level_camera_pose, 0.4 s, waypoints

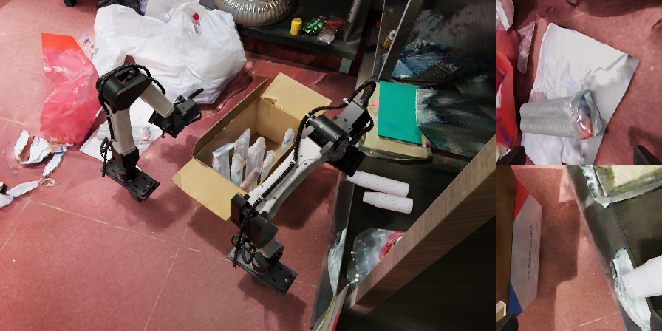R 238 853 572, 27 88 40, 81 1 -58, 94. L -331 1175 946, -47 66 59, 74 66 -14, 76. Camera 1314, 0 84 54, 100 -1 0
R560713393527588540581501442094 L417794487453566559574566486076

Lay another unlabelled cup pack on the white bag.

L421789483456571555574563478076
